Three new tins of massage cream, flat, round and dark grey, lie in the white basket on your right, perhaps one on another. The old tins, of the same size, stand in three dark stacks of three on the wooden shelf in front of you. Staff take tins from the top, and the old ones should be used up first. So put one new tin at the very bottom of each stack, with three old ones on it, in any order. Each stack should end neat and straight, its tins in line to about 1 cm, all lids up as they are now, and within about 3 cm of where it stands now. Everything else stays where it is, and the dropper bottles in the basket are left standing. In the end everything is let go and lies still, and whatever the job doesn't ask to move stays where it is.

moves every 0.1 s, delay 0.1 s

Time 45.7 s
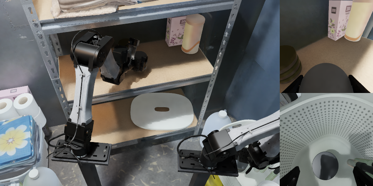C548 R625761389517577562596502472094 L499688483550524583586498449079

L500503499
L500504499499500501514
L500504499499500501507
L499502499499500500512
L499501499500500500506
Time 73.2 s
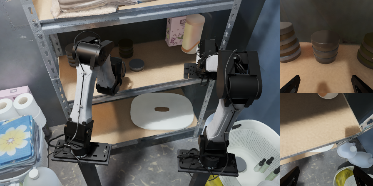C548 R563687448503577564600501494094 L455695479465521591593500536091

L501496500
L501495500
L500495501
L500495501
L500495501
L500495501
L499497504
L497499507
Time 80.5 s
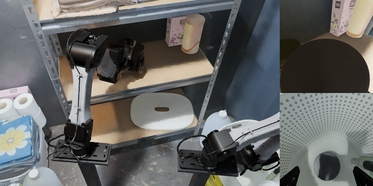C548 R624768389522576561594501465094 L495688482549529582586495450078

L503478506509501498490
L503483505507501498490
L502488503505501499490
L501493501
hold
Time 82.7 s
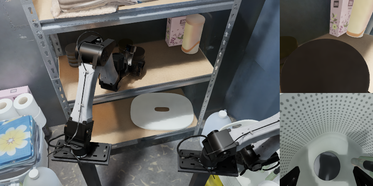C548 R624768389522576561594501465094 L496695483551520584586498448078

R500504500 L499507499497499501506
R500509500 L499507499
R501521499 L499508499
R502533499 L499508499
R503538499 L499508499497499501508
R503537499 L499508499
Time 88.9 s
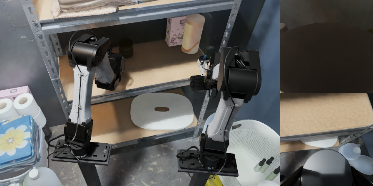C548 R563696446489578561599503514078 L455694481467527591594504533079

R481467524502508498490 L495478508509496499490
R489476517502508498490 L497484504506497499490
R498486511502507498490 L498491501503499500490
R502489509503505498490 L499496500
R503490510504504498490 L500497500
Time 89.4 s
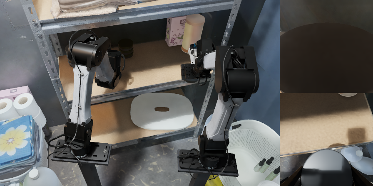C548 R557690450492580560599503510078 L454689483464520591593500537079

R503488511505503498490 L501498500
R502487512506503498490 L501498500
R502487512506503498490 L501499500
R501487512506502499490 L502499500
R501488511505501499490
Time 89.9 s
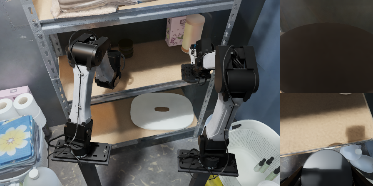C548 R557690451494580560600502507078 L453689483464520591593500537079

R501491508504501500490
R500495504
R499498501
hold
hold
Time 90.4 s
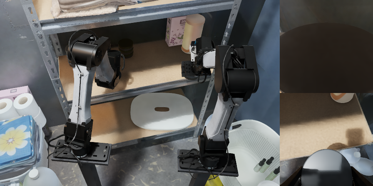C548 R557687453495577563600501507078 L453689483464520591593500537079

hold
hold
hold
hold
hold
hold
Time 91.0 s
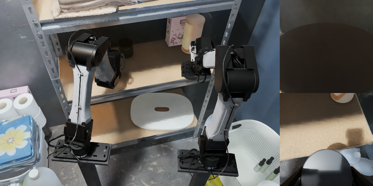C548 R557687453495577563600501507078 L454688483464520591593500536079

R496499503500499500490 L499503503
R493499507500498500490 L497505506
R482497518500496500490 L494512514
R473496528500495500490 L489519523
R461497538498493500490 L484528531
R454499541497493499490 L482536532
R451504544496493499490 L484533529
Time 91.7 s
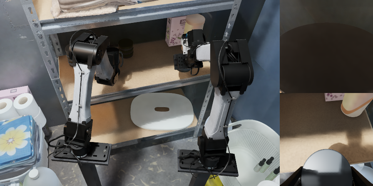C548 R545683467489575565599501516078 L450692492464519591593499537079

R451509544496494499490 L487526527
R456521543495496499490 L491523521
R459530541494497498490 L493525516
R466538535494499498490 L495529508496500500490
R472542530494499498490 L496531503495500500490
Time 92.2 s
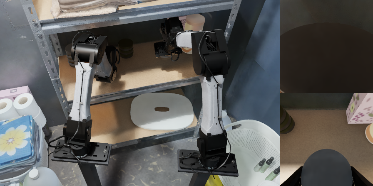C548 R525686488483574565597501524078 L448696501465518592593498536079

R482541521495500498490 L496528501496500500490
R488538516496501499490 L496525501496500500490
R495534509497501499490 L496521500497499500490
R497530507 L495517500
R499524505 L495516500
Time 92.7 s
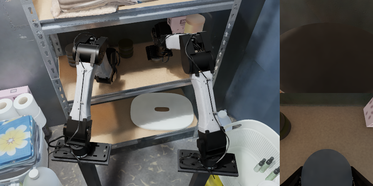C548 R519699494483577561597501525078 L448699501465520592593499535079

R499521506 L495516500
R499517505 L495517500498499500505
R500516504 L495515499
R500513503 L496510499499499500507
R500512502 L497510498
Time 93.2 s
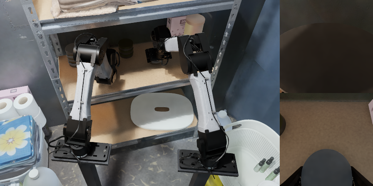C548 R519702496483577562597501525078 L447701501465520592593499536079

R501511501499500499514 L498510497
R501512501 L498510497497500500500
R501512501498500499514 L499510497497500500514
R501512499 L499510497496500500500
R502504497 L499508497497500500507
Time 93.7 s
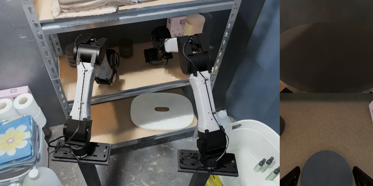C548 R519704496483577562597501525094 L447701502465519592593499536091

R502495495 L501506497498500500500
R506479489 L501503497498500500504
R510465484500500500500 L501501497
R522454473502501500500 L502498495499500501500
R534443466505501501500 L503494493
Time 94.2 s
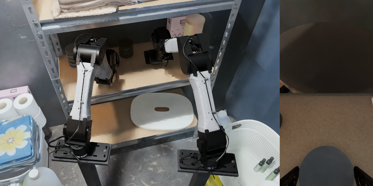C548 R520702492484578560597501525094 L447701502464519592593499536094

R545446462508501502500 L506492486500500501500
R553454464510502503500 L508489481
R558469462510502503500 L513486474
R556479461510502503500 L516483470501500501500
R553485460512501503500 L521476462
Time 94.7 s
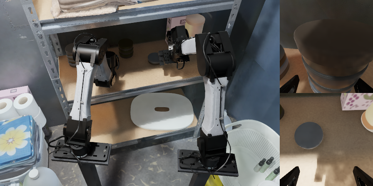C548 R540690473487575565598501519094 L447701494464520591593500537094

R551485461513501503500 L525470458
R544484467514501503500 L527457459503501500500
R537483473515501502500 L527444463504500499500
R524483483513499502500 L537442480506503498500
R515485489511498502500 L547452493505506498500
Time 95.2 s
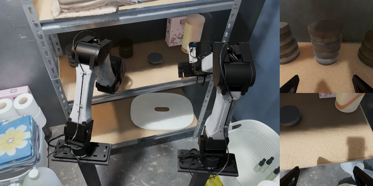C548 R558691457490568572599501512094 L457690479467521592594501534094

R506485496509497501500 L555482511500511499500
R502487498507497501500 L557502524497514499500
R500488498505498501500 L548509530497513498500
R500489497504498500500 L540518527496513499500
R501491496503499500500 L530517518495511499500
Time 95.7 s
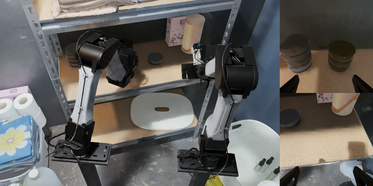C548 R559689458489564576599501513094 L476689487480522596598501520094

R501491496 L525510514497509499500
R501493497 L520501509499507498500
R501496498 L517498507500506498500
L513496504501505499500
L511495502501504499500
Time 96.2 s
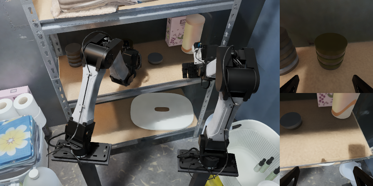C548 R560687457488562577599501514094 L481694490487526596599501514094

L510494502501503499500
L510492501502502499500
L509492502502502499500
L509492502502502499500
L507493502
L506494501
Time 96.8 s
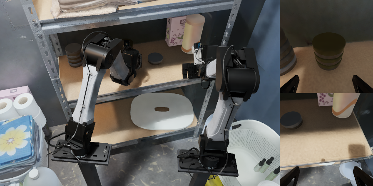C548 R559687457488562577599501514094 L481694491488526596599501513094

L504495500
L502496500
L500496500
L500496500
L500496500
L500496500
L500497500
L500497500
L500497500
L500497500
L500497500
L500497500
L499500503
L499502507
L498510517
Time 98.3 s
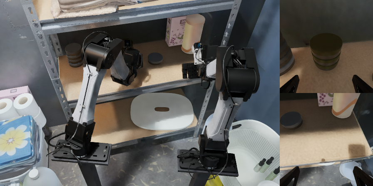C548 R559687457488562577599501514094 L483693491489526596599500512094

L497519526
L494530532
L488540533495500502500
L487534529495500502500
L490527526495500502500
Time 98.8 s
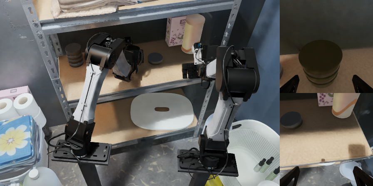C548 R559687457488562577599501514094 L483696503489523597599497512094

L493523519495501502500
L494525514495501503500
L494528508494500503500
L494529506494500503500
L494528503494500503500
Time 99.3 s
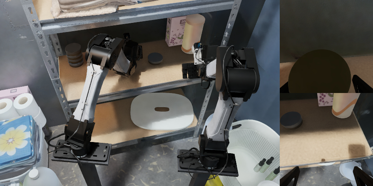C548 R559687457488562577599501514094 L483695510489522597599496512094

L494526501494500503500
L494526500494500503500
L494525500495500503500
L494524500495500503500
L494524500495500502500
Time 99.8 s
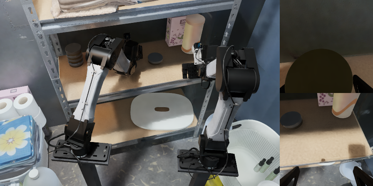C548 R559687456488562577599501514094 L483697510490523597599497511094

L494521499496500502500
L495517498496500501500
L497515497497500501500
L500505498
L501497499
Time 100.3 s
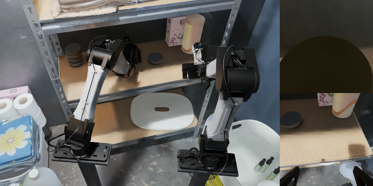C548 R559687456488562577599501514094 L481702510489527596599500511094

L501498499
L502498499
L502498499
L501498499
L501498499
L501498499
L501498499
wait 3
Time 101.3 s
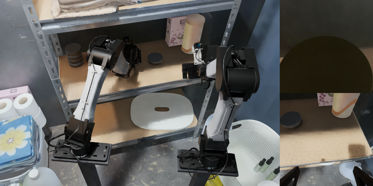C548 R560687456488562577599501514094 L481702510489526596599500511094

hold
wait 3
L500498501500500500490
L500498501500500500490
L500498500500500500488
L500498500500500500493
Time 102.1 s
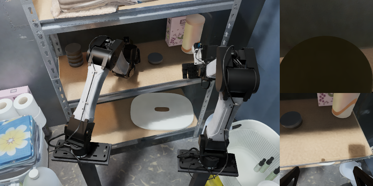C548 R560687456488562577599501514094 L481702510489526596599500511083

L500499500500500500490
L500499500500500500493
L500499500500500500489
L500499500500500500489
L500499500500500500490
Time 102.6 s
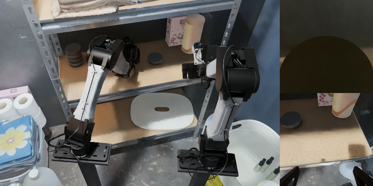C548 R560687456488562577599501514094 L481702510489526596599500511078

hold
L500495500
L500491500
L500479500
L500467501
L503449501
L506431503504502499490
L518420500506507498490
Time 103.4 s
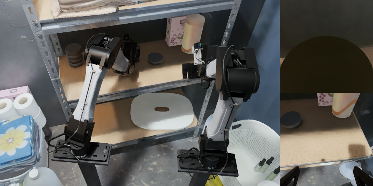C548 R560687456488562577599501514094 L480696509489531594599503511078

L530419496506511497490
L545433490505518498490
L556448485504522498490
L562462482502526499490
L564468481502528499490
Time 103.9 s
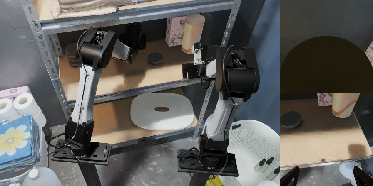C548 R560687456488562577599501514094 L495675504509529595600500491078

L564477482503531498490
L563483483505533497490
L552497487506529496490
L543507490506524496490
L529510496507516496490
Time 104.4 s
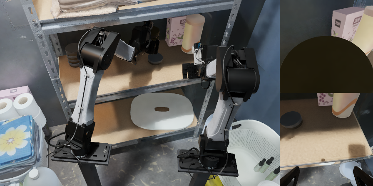C548 R560687456488562577599501514094 L515676496541532585590499457078

L519514500507510496490
L512508502506506497490
L509498505508503496490
L508488507509502496490
L507485507509502495490
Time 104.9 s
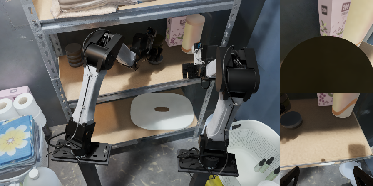C548 R560687456488562577599501514094 L518684494547533582587498451078

L506487506508502496490
L506489506507501496490
L505490505506501496490
L505491505506501497490
L505491505506501497490
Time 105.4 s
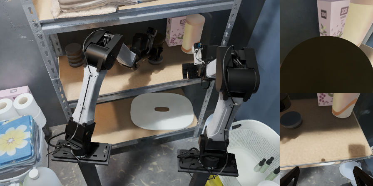C548 R560687456488562577599501514094 L519684495548531582586498450078

L504490504505501497490
L503489504504500498490
L502490503503500498490
L502492502
L501494502
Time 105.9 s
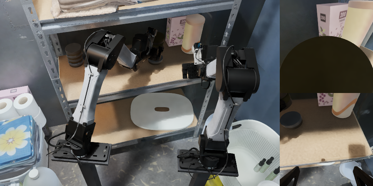C548 R560687456488562577599501514094 L519682496549527583586498449078

L501496502
L501497502
L501498501
hold
hold
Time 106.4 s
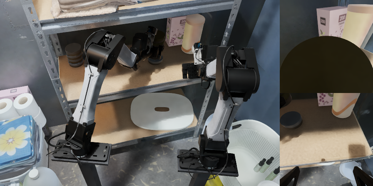C548 R560687456488562577599501514094 L520681496550526583586498449078

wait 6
L499505500
L499509500
L499519499
L499529499
L499533499
L499532498
L498525498
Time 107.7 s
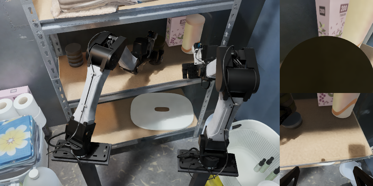C548 R560687456488562577599501514094 L520691496549528582586498449078

L498518498501500500490
L499514498
L498513498
L498512498
L498511498
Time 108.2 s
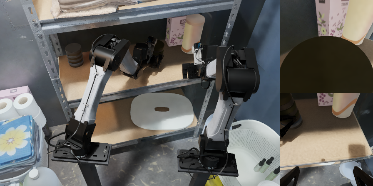C548 R560687456488562577599501514094 L520696496549528582586498449078

L498507498
L498506497
L498507497
L498507497
L498507497499500501506
L498507497
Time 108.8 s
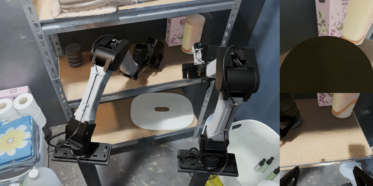C548 R560687456488562577599501514094 L520696496549527583586498449078

L498507497
L498507497
L498507497499500501508
L499507498
L499507498498500501514
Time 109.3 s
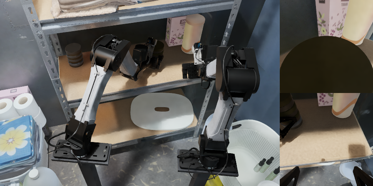C548 R560687456488562577599501514094 L520696496550526583586498449079

L499507499498500501507
L499511498498500501512
L498514498499500500506
L499517498499500500505
L499518499
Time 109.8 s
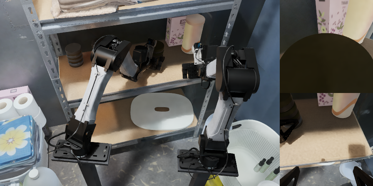C548 R560687456488562577599501514094 L520699495550526583586498449094

L499511500
L500504501
hold
L500498501
hold
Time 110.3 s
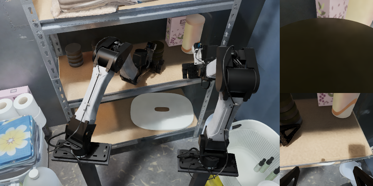C548 R560687456488562577599501514094 L519702495550526583586498449094

hold
hold
L500499501499500500493
L500499501499500500492
L500499501500500500489
L500500501499500500493
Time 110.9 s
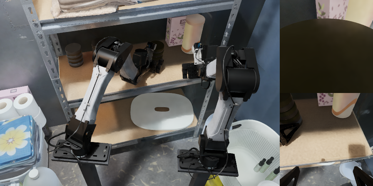C548 R560687456488562577599501514094 L519702495550526583586498449085

L500500501499500500490
L501500501500500500493
L501500501500500500489
L501500501500500500489
L500500501500500500490
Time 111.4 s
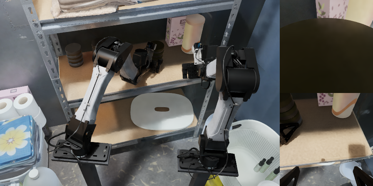C548 R560687456488562577599501514094 L519702495549526583586498449079

hold
L501495501
L501490501
L500478500
L500465500
L495445502501498500490
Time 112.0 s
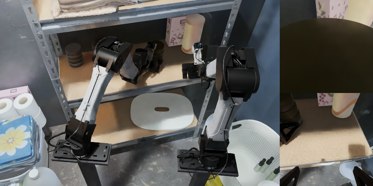C548 R560687456488562577599501514094 L519702495549529582586498449079

L491426504503495499490
L477413510506488498490
L464409514508481497490
L448423519508474497490
L434439523506468498490
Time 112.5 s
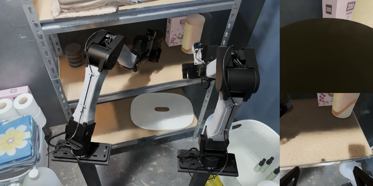C548 R560687456488562577599501514094 L514682497539531587591499459079

L425458526506465498490
L422468527506464498490
L429480524508466498490
L437492523510469498490
L456505517509477498490
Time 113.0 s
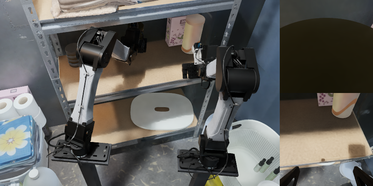C548 R560687456488562577599501514094 L489680506502532595600502497078

L471517512508484498490
L483507507508490497490
L490491507511494496490
L493476508513495496490
L493472508513495496490
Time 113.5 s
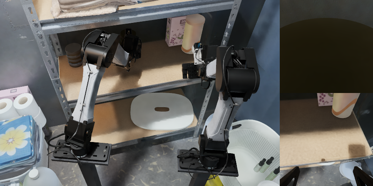C548 R560687456488562577599501514094 L483692508492535593600504507078

L493475507511496497490
L493478506510496497490
L494479505509496497490
L494479505509496497490
L494481505508497498490
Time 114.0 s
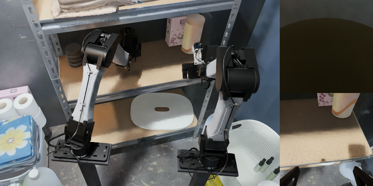C548 R560687456488562577599501514094 L483690508491531595600502509078

L496484504507498498490
L497488503505499499490
L499493501
L500496500
hold
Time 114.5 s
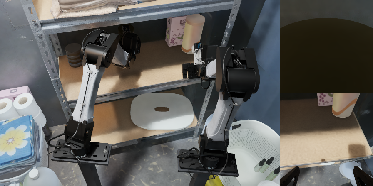C548 R560687456488562577599501514094 L481686510489525596599500511078

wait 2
L501505499
L501509499
L501519498
L501531498498501500490
L501541497497501500490
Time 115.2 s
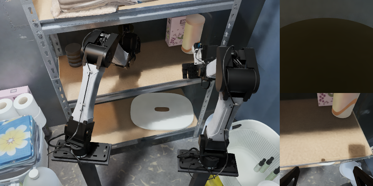C548 R560687456488562577599501514094 L482686510489523597599498511078

L501546496496501501490
L501540495496501501490
L501531497
L502522498
L502519498
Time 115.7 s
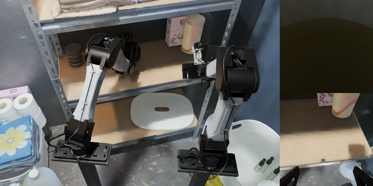C548 R560687456488562577599501514094 L481699509489527596599500511078

L502517498
L502517498
L502514498
L502511498
L502510498
